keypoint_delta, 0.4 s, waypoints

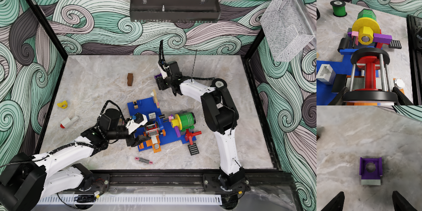R 33 836 617, -33 70 63, 88 0 47, 68. L -45 765 285, 86 46 20, 29 -12 -95, 64. Camera 890, 1 88 48, 100 -1 0

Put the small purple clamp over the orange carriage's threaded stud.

R500500500504500502496500498 L501511502488506537511496460
